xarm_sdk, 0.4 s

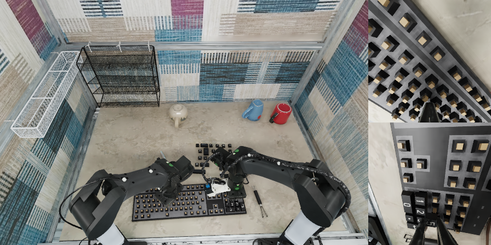R 177 -128 49, -20 -1 -98, 98 3 -20, 14. L 182 120 29, -3 1 -100, 74 -68 -3, 0. Camera -117 55 899, 63 0 -78, -2 -100 -2
right.set_servo_cartesian([176.6, -128.3, 49.1, -168.7, 0.2, 92.0])
right.set_gripper_position(133)
left.set_servo_cartesian([182.2, 119.8, 29.4, -178.3, 0.4, 47.4])
left.set_gripper_position(0)

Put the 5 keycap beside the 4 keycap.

right.set_servo_cartesian([186.5, -128.4, 89.2, -169.8, 0.2, 92.0])
right.set_gripper_position(0)
left.set_servo_cartesian([185.9, 115.9, 11.6, -179.7, 0.4, 47.1])
